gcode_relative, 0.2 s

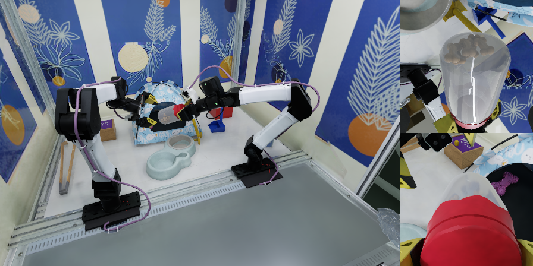R 235 -40 237, 61 68 -41, 77 -63 9, 66. L 272 71 231, 6 -87 -49, 79 -26 56, 92. Camera -586 180 670, 78 -30 -55, -35 -94 0

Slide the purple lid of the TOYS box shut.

T1 G91 G1 X0.0 Y0.0 Z-1.9 A-0.1 B0.5 C-0.1 S47.8
T2 G91 G1 X-1.2 Y-25.3 Z-4.1 A0.8 B-0.5 C1.2 S93.0
